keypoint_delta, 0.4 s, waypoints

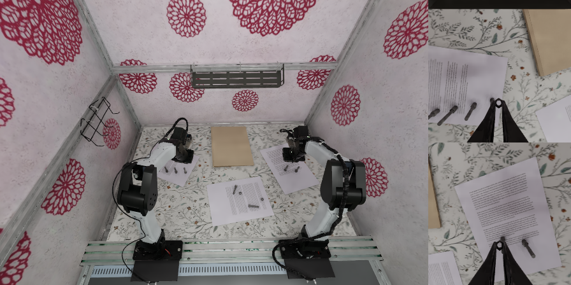R 381 799 538, -2 94 33, 100 4 -4, 12. L -150 787 531, 15 93 35, 97 -7 -24, 12. Camera 880, -1 77 63, 100 1 0

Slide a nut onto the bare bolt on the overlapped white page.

R499500500512501498488500499 L493509495476506495499504488
